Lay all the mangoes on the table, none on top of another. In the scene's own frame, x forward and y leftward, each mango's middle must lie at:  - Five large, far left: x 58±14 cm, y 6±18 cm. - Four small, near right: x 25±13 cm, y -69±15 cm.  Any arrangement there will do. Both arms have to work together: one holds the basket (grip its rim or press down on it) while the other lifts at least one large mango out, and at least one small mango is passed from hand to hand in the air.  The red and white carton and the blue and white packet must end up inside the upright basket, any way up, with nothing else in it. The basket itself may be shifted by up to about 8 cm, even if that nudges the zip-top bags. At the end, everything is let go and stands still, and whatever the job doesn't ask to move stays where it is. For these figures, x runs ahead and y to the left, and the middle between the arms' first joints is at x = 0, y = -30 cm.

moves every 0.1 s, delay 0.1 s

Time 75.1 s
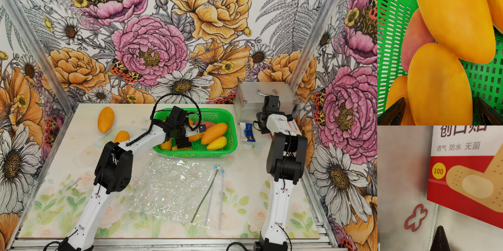C549 R594707435518580558518555418000 L501710418541577549513548414090

R495468492 L509510509500501499486
R494479491 L506509506499501500492
R494482491 L503505502
R495481493 L501502500
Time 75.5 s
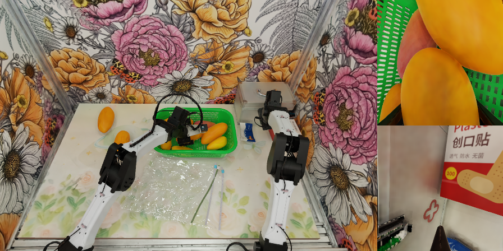C549 R594702434518580558518555418000 L504713420542576549513549414077

R495480494 L501502499
R495481495 L500502499500500500460
R496485497 L500502499500500500460
R497494498 L500501499500500500460
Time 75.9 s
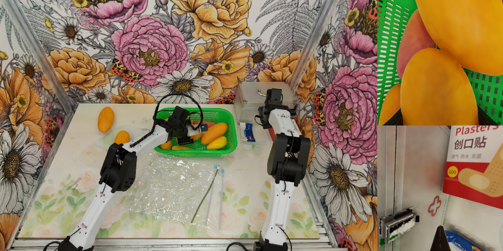C549 R593697434518579559518556419000 L504713420542576549513548414067

R499505498 L499500498500500500460
R500509498 L499499498500500500460
R501509499 L498498497
R500508499 L497491496
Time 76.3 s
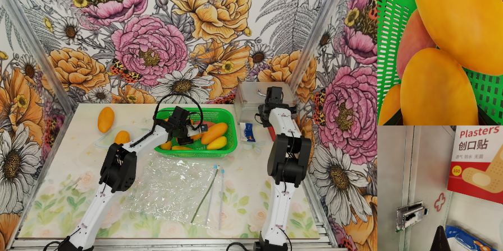C549 R592695433518578559519557420000 L504713420542576549513549414067

R501508499 L496485495
R501508499 L492470495501498501490
R500506500 L488456494502497502490
R501504501 L488457494502497502490
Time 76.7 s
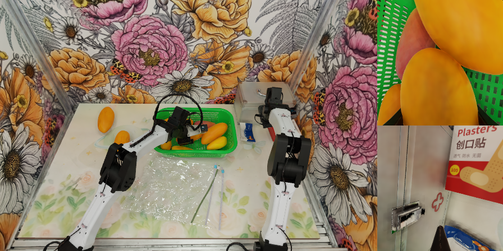C549 R592696433518579559518556419000 L503713420542577548513548413067

R501503501 L484446499506495502490
R501503501 L481439503509494503490
R501503501 L478439504510492504490
R500503501 L474437506513490505490
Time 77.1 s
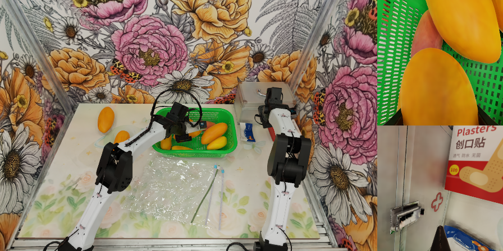C549 R592696433518579559518556419000 L500704419538577551514550414067

R500503501 L470437508515489506490
R500503501 L473448507513490505490
R500503501 L472449510515489505490
R500503501 L468450513517487505490
